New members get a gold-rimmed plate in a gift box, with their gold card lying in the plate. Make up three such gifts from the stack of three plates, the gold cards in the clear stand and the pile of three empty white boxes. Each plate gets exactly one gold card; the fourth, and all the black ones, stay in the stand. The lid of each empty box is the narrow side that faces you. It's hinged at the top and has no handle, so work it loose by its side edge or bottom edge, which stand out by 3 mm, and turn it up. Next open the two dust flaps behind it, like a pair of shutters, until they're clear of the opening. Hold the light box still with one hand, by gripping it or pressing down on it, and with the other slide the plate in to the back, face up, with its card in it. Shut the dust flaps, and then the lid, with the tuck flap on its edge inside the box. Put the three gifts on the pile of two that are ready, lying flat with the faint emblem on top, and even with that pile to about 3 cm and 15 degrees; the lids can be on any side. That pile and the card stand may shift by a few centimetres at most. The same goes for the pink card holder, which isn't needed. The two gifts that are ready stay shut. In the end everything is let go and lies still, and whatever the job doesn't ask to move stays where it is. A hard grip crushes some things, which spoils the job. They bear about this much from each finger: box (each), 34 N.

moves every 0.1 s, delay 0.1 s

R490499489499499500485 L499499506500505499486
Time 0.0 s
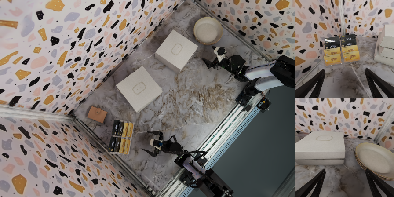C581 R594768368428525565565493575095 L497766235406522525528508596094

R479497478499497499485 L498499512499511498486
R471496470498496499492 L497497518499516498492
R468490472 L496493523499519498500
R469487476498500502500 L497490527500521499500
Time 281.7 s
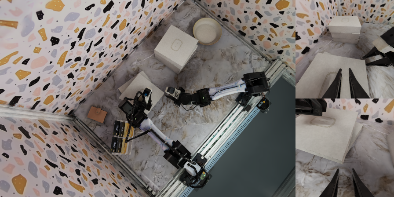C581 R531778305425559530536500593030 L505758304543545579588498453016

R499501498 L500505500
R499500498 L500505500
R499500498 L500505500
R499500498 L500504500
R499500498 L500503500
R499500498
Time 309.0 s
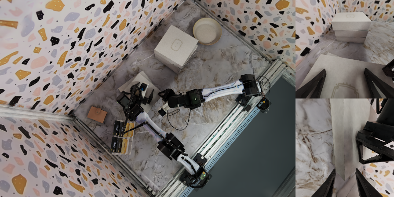C581 R521769299437573526444434550047 L500767314543543579588501452089

R499512496499500496508 L503519494491498499500
R497510496 L503519494491498499500
R496507496 L503519494491498499500
R496505496500499499508 L503519494491498499500
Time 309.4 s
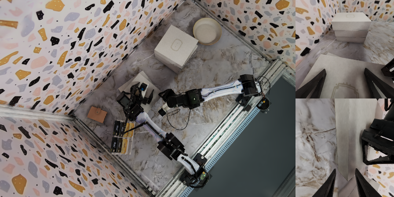C581 R522772299440576526442436551045 L500767314543543579588501452089

R498503497 L503519494491498499500
R499503497 L503519494491498499500
R500503498 L503519494491498499500
R500503498 L503519494491498499500
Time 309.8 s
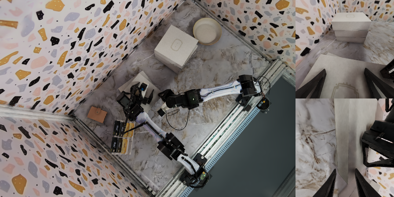C581 R521772299440575526442436551044 L500767314543543579588501452089

R501503498500499499508 L503519494491498499500
R501503499 L503519494491498499500
R501503499 L503519494491498499500
R501503500 L503519494491498499500
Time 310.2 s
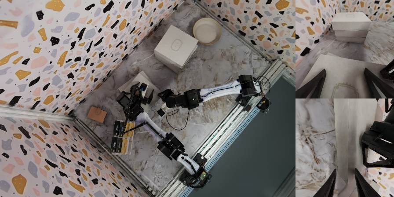C581 R521772299440575526442436551043 L500767314543543579588501452089

R501502500 L503519494491498499500
R501502500 L503519494491498499500
R501502500 L503519494491498499500
R501502500 L503519494491498499500
R505497498501500501516 L503519494491498499500
R508492497502501501516 L503519494491498499500
R509492496508502507510 L503519494491498499500
R508490495513503514500 L503519494491498499500
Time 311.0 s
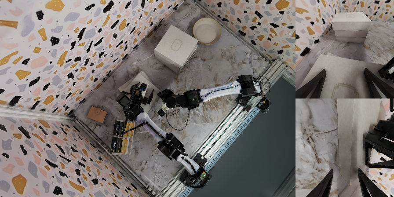C581 R521773299440575527442435550059 L500767314543543579588501452089

R508491494516503518500 L503519494491498499500
R506490494517503520500 L503519494491498499500
R504490494518504521500 L503519494491498499500
R504490494518503522500 L503519494491498499500
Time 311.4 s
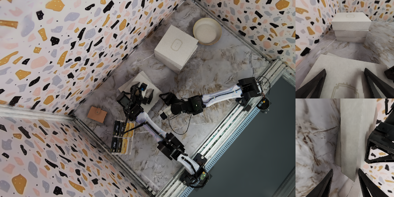C581 R523774297430558542455419538059 L500767314543543579588501452089

R504489493518503522500 L503519494491498499500
R503489493518503523500 L503519494490498499500
R501489495518504524500 L503519494490498499500
R499483498518506527500 L503519494491498499500
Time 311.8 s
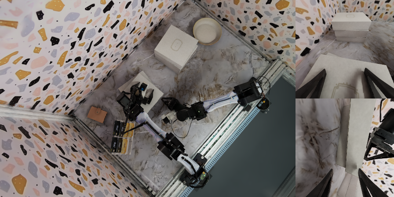C581 R526779293422540549465408520059 L500767314543543579588501452089

R495474504514507527500 L503519494491498499500
R493469507510507526500 L503519494491498499500
R494466508505506521500 L503519494491498499500
R495468509502505516500 L503519494491498499500
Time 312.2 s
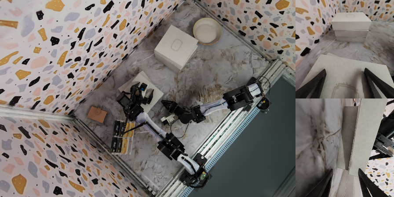C581 R524781293418520554480402506059 L500767314543543579588501452089

R495471509499504513500 L503519494491498499500
R495476510498504510500 L503519494491498499500
R495480510498504509500 L503519494491498499500
R496481510498504508500 L503519494491498499500
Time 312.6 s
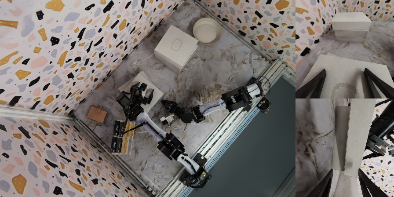C581 R523778293418516554483402504059 L500767314543543579588501452089

R496480508497504509500 L503519494490498499500
R497479507497504509500 L503519494491498499500
R497479507497504509500 L503519494491498499500
R497480507497504509500 L503519494491498499500
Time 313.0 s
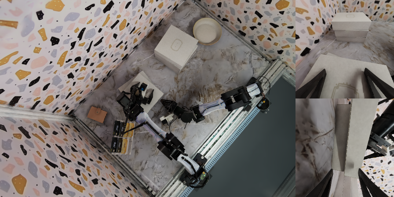C581 R523778294418516555484401504059 L500767314543543579588501452089

R498482506497503508500 L503519494491498499500
R499486505498502506500 L503519494491498499500
R500490502499501503500 L503519494491498499500
R500493501 L503519494491498499500
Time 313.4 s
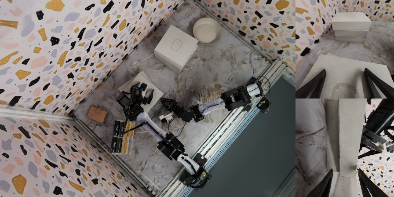C581 R522775295419512557490401506059 L500767314543543579588501452089

R500495500 L503519494491498499500
R500495499 L503519494491498499500
R500495499 L503519494490498499500
R500495499 L503519494490498499500
R500495499 L503519494491498499500
R500496499 L503519494491498499500
R500496499 L503519494491498499500
R500498499 L503519494491498499500
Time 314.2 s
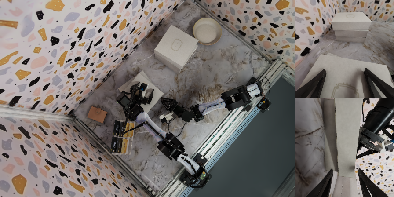C581 R522774295419511557491401507059 L500767314543543579588501452089

L503519494491498499500
R500502500 L503519494491498499500
R500503500 L503519494491498499500
R500502500 L503519494491498499500
R500502500 L503519494490498499500
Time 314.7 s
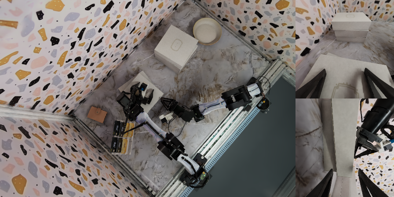C581 R522773295419511557491401507059 L500767314543543579588501452089

R500502500 L503519494491498499500
L503519494491498499500
L503519494491498499500
R498501501 L503519494491498499500
R496501503 L503519494491498499500
R494502505 L503519494491498499500
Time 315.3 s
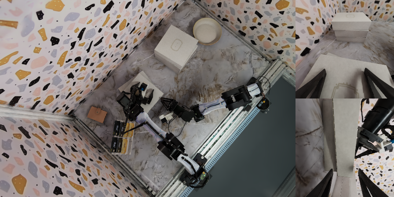C581 R522774295419512557490401506059 L500767314543543579588501452089

R493501506 L503519494491498499500
R493501504 L503519494491498499500
R495503501 L503519494491498499500
R497504499 L503519494491498499500
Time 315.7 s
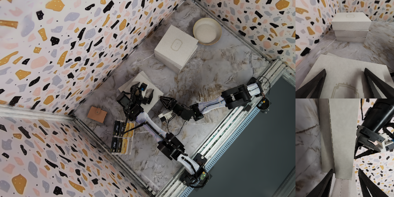C581 R521773297419511557491401507059 L500767314543543579588501452089

R498505499 L503519494490498499500
R498505499 L503519494491498499500
R498505499 L503519494491498499500
R498505499 L503519494491498499500
R498506500 L503519494491498499500
R499507500 L503519494491498499500
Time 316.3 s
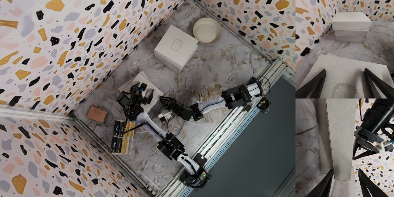C581 R520772297418511557491401507059 L500767314543543579588501452089

R499506500 L503519494491498499500
R500506500 L503519494491498499500
R501506501 L503519494491498499500
R501504501 L503519494491498499500
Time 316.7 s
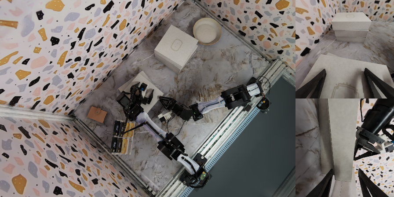C581 R520773297418511557491401506059 L500767314543543579588501452089

R501502501 L503519494491498499500
L503519494490498499500
L503519494491498499500
R501501500500500501495 L503519494491498499500
R501501500500500501495 L503519494491498499500
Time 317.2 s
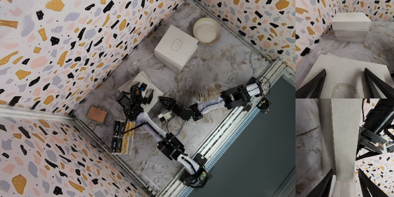C581 R520774297418512557490401506058 L500767314543543579588501452089

R501501500500500500495 L503519494491498499500
R501501500500500500495 L503519494491498499500
R501500500500500500495 L503519494491498499500
R501500500500500500495 L503519494491498499500
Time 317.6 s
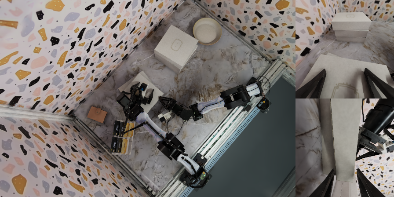C581 R520774297418511557491401506051 L500767314543543579588501452089

R501500500500500500495 L503519494491498499500
R501501500500500500495 L503519494491498499500
R501500500500500500495 L503519494491498499500
R500500500500501500495 L503519494491498499500
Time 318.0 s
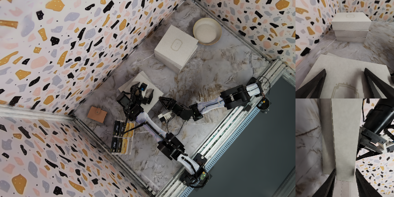C581 R520774297418511557491401506045 L500767314543543579588501452089

R500499501500501500495 L503519494491498499500
R500499500500501500495 L503519494491498499500
R500499500500501500495 L503519494491498499500
R500499500500501500509 L503519494491498499500
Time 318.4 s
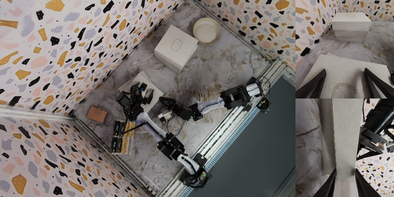C581 R520774297418511557491401506044 L500767314543543579588501452089

L503519494491498499500
L503519494490498499500
L503519494491498499500
L503519494491498499500
L503519494491498499500
L503519494491498499500
L503519494491498499500
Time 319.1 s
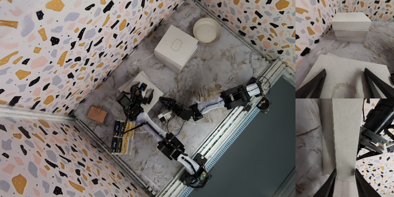C581 R520774297418511557490401506044 L500767314543543579588501452089

L503519494491498499500
L503519494491498499500
L503519494491498499500
L503519494491498499500
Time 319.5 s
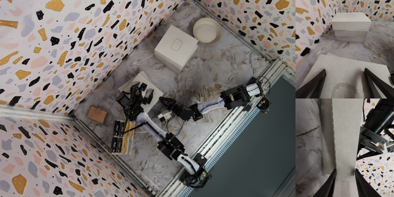C581 R520774297419512557490401507044 L500767314543543579588501452089

L503519494491498499500
R500499500499500500500 L503519494491498499500
R500500500498500499500 L503519494491498499500
R500500500497500498500 L503519494491498499500
R501500500497499497500 L503519494491498499500
R501500500497499497500 L503519494491498499500
R501500500498498497500 L503519493491498499500
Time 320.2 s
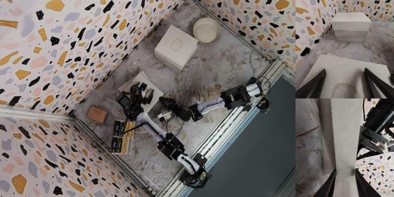C581 R520774297420513558490401508044 L500767314543543579588501452089

R500500500498498497500 L503519494491498499500
R500500500498498497500 L503519494491498499500
R500500500499498498500 L503519494491498499500
L503519494491498499500
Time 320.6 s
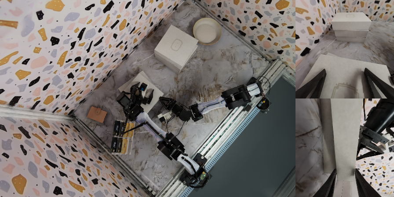C581 R520774297420515558489401510044 L500767314543543579588501452089

L503519494491498499500
L503519494491498499500
L503519494491498499500
L503519494491498499500
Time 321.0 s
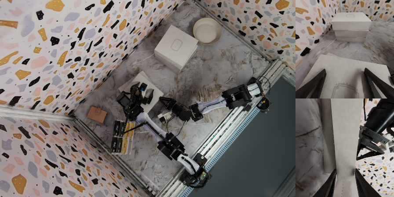C581 R520774297419515557488401510044 L500767314543543579588501452089

L503519494491498499500
L503519494491498499500
L503519494491498499500
R501500500499500498500 L503519494491498499500
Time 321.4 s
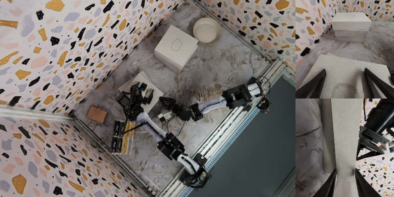C581 R520774297419516557488401510044 L500767314543543579588501452089

R501500500497500496500 L503519494491498499500
R501500500495500494500 L503519494491498499500
R502500499494500493500 L503519494491498499500
R501500499493501491500 L503519494491498499500
R501500499492502490500 L503519494491498499500
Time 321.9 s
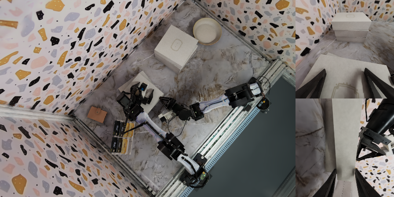C581 R521774296419524554481403515045 L500767314543543579588501452089

R502500499491502489500 L503519494491498499500
R502499499489502488500 L503519494491498499500
R502499499488502487500 L503519494491498499500
R502499499488502487500 L503519494491498499500
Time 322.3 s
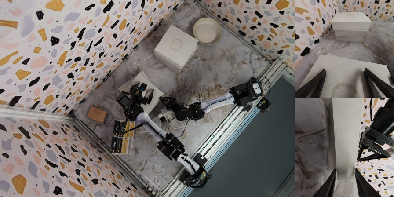C581 R521774296423537552470407523045 L500767314543543579588501452089

R502499499487501487500 L503519494491498499500
R502499499487501487500 L503519494491498499500
R502499499487501487500 L503519494491498499500
R501498499488502488500 L503519494491498499500
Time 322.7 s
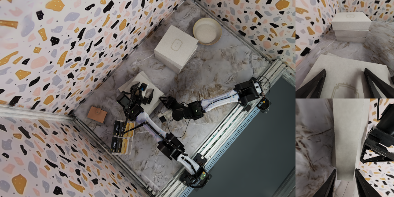C581 R522773295430553548458415532045 L500767314543543579588501452089

R501499500491502492500 L503519493491498499500
R500500500494502496500 L503519493491498499500
R499500501497502499500 L503519494491498499500
L503519494491498499500
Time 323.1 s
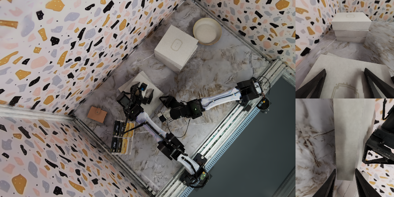C581 R522773295433560544453420537045 L500767314543543579588501452089

L503519493491498499500
L503519494491498499500
L503519494491498499500
L503519494491498499500
